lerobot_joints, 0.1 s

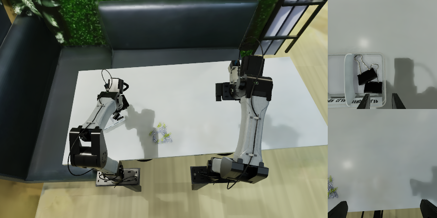R joints -12 77 98 -84 -5 -11, 272 -271 309, 47 0 -88, 0 -100 0, 92. L joints -5 88 60 -42 -12 -31, 337 237 100, 35 18 -92, 47 -88 1, 29. Camera -134 -10 965, 46 1 -89, -2 -100 -2
{"right_j1.pos": -12.1, "right_j2.pos": 76.6, "right_j3.pos": 97.8, "right_j4.pos": -83.9, "right_j5.pos": -5.4, "right_j6.pos": -10.5, "right_grip.pos": 100, "left_j1.pos": -4.8, "left_j2.pos": 87.7, "left_j3.pos": 59.9, "left_j4.pos": -42.3, "left_j5.pos": -11.9, "left_j6.pos": -30.8, "left_grip.pos": 31}

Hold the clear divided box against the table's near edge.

{"right_j1.pos": -12.1, "right_j2.pos": 76.6, "right_j3.pos": 97.8, "right_j4.pos": -83.9, "right_j5.pos": -5.4, "right_j6.pos": -10.5, "right_grip.pos": 100, "left_j1.pos": -5.0, "left_j2.pos": 87.8, "left_j3.pos": 59.9, "left_j4.pos": -42.0, "left_j5.pos": -13.2, "left_j6.pos": -31.6, "left_grip.pos": 30}
